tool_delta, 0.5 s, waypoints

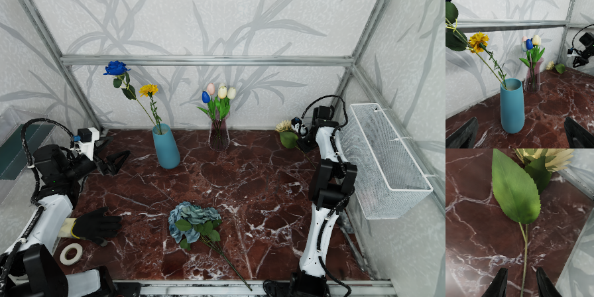R 362 789 668, 2 90 44, 85 -24 46, 28. L -343 586 494, 65 10 76, 76 -2 -65, 95. Camera 885, 0 77 64, 100 0 0

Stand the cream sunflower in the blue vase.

R473504508504487495501 L500500500499500502501
